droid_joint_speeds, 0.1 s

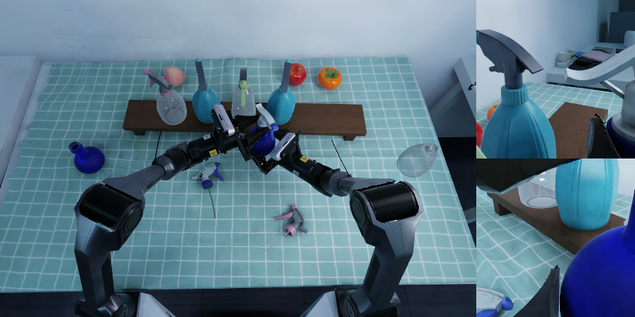R joints 11 118 -49 -43 -62 16, 428 -71 110, 65 74 -18, 75 -66 -1, 84. L joints -25 122 -74 51 -61 -35, 426 -73 204, 38 -92 7, -92 -39 -2, 33. Camera 22 -18 857, 43 1 -90, -1 -100 -2

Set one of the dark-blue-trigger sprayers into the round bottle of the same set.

[0.00, 0.00, 0.00, 0.00, -0.01, 0.00, 0.57, 0.04, -0.02, 0.03, 0.03, -0.03, 0.00, 1.00]
